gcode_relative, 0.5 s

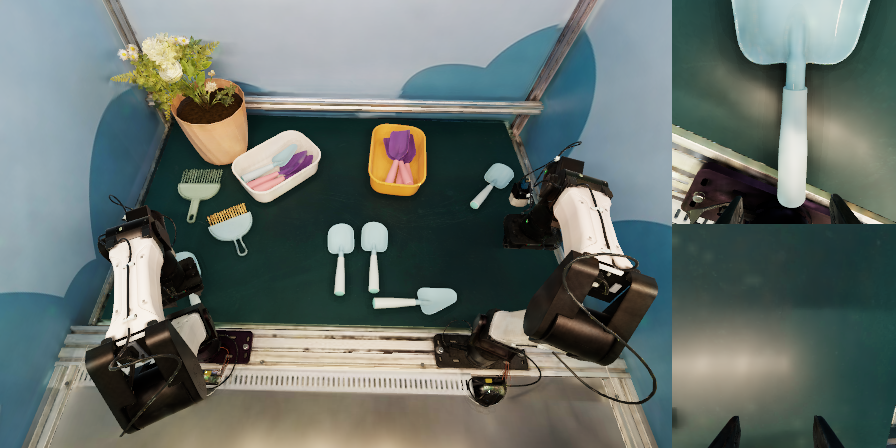R 219 -396 118, 14 -6 -99, -1 -100 6, 43. L 91 352 70, -3 0 -100, 51 -86 -1, 49. Camera -189 27 820, 54 -1 -84, 2 -100 2

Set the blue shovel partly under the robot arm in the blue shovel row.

T1 G91 G1 X0.0 Y0.0 Z0.0 A0.0 B0.0 C0.0 S44.3
T2 G91 G1 X0.9 Y0.0 Z0.2 A0.0 B-0.2 C-0.1 S49.8
